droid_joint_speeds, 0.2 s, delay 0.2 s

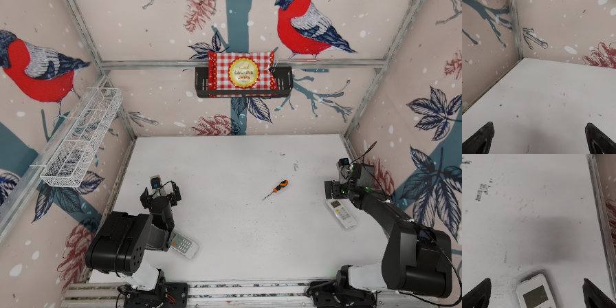R joints -12 80 44 -14 -2 -13, 357 -376 101, 63 -10 -77, -1 -99 13, 93. L joints -6 91 12 68 -24 -3, 356 340 114, 93 32 -18, 32 -95 -4, 93. Camera -123 66 884, 64 -1 -77, -1 -100 0

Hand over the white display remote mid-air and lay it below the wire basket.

[0.05, 0.69, 0.89, -1.07, 0.13, -0.40, 0.00, 0.00, 0.00, 0.00, 0.00, 0.00, 0.00, 0.00]
